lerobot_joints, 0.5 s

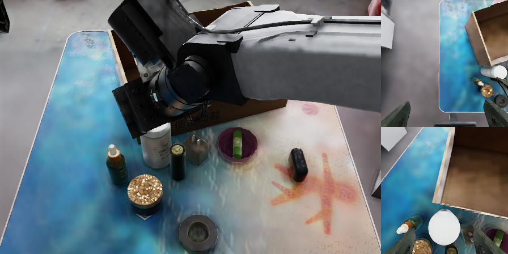R joints 50 94 70 -31 11 16, 295 77 140, 51 31 -80, 51 -86 -1, 74. L joints 14 77 98 -85 6 11, 269 279 302, 45 1 -89, 2 -100 0, 92. Camera -81 21 554, 63 0 -78, 1 -100 0
{"right_j1.pos": 50.3, "right_j2.pos": 93.8, "right_j3.pos": 69.7, "right_j4.pos": -30.6, "right_j5.pos": 11.4, "right_j6.pos": 16.3, "right_grip.pos": 80, "left_j1.pos": 13.6, "left_j2.pos": 76.7, "left_j3.pos": 97.7, "left_j4.pos": -84.7, "left_j5.pos": 5.8, "left_j6.pos": 11.4, "left_grip.pos": 100}

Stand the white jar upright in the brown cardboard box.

{"right_j1.pos": 50.8, "right_j2.pos": 94.2, "right_j3.pos": 69.3, "right_j4.pos": -29.9, "right_j5.pos": 12.3, "right_j6.pos": 16.7, "right_grip.pos": 80, "left_j1.pos": 13.6, "left_j2.pos": 76.7, "left_j3.pos": 97.7, "left_j4.pos": -84.7, "left_j5.pos": 5.8, "left_j6.pos": 11.4, "left_grip.pos": 100}
